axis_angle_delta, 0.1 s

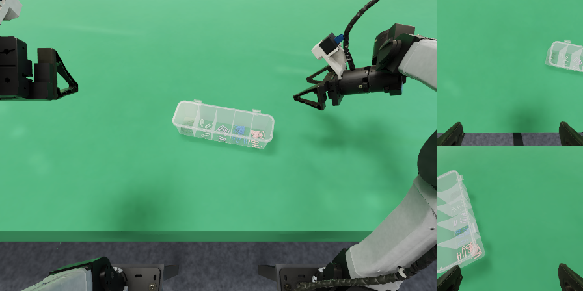R 451 -224 138, 37 71 -59, 81 -56 -17, 93. L 282 274 322, 49 -1 -87, 1 -100 2, 93. Camera 54 7 568, 46 -1 -89, 0 -100 1

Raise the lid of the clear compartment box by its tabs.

right position: 1.9 2.3 -1.7; rotation: 0.42 -0.42 0.80 12.8
